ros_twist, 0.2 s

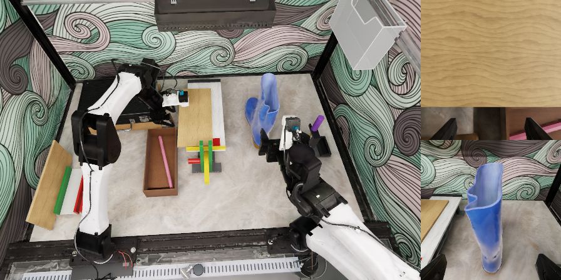R 273 -241 237, 98 2 -21, 2 -100 0, 89. L 445 95 102, -3 -45 -89, -100 2 2, 65. Camera -124 -23 853, 52 -2 -85, -5 -100 -1

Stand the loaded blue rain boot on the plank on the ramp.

right_twist: {linear: {x: 0.100, y: -0.005, z: -0.051}, angular: {x: 0.00, y: 0.00, z: 0.00}}
right_gripper: {position: 0.090}
left_twist: {linear: {x: -0.008, y: -0.043, z: 0.003}, angular: {x: 0.00, y: 0.00, z: 0.00}}
left_gripper: {position: 0.065}
